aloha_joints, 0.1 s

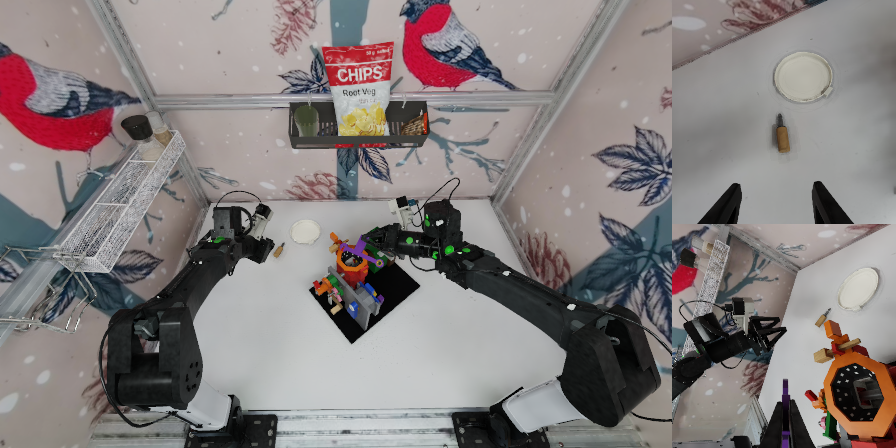R joints 25 91 65 3 -38 48, 375 -17 243, 38 87 -30, 29 -42 -86, 5. L joints 1 93 66 -20 13 24, 443 276 141, 66 -22 -72, -43 -90 -12, 49. Camera -51 62 798, 65 0 -76, -1 -100 -1
[0.012, 1.629, 1.149, -0.345, 0.230, 0.412, 0.56, 0.436, 1.583, 1.139, 0.047, -0.668, 0.835, 0.06]

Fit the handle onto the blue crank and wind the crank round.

[0.025, 1.632, 1.017, -0.119, 0.253, 0.320, 0.56, 0.436, 1.583, 1.139, 0.047, -0.668, 0.835, 0.00]
